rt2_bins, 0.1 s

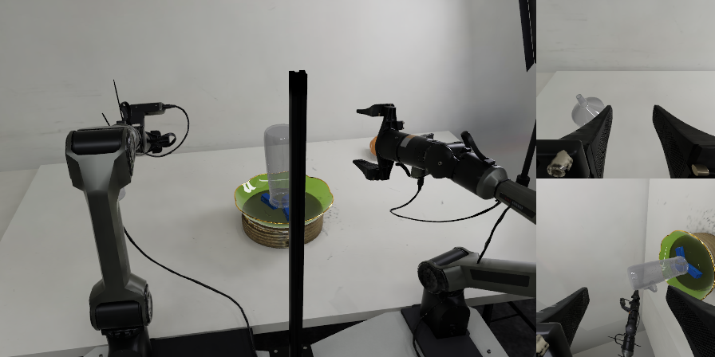R 236 -196 303, 90 39 -19, -24 8 -97, 100. L 507 287 203, 89 0 -46, 0 -100 1, 51. Camera -665 126 747, 86 -12 -50, -15 -99 -2

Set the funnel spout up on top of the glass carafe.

0 128 128 128 128 128 128 1 132 136 123 128 128 132 127
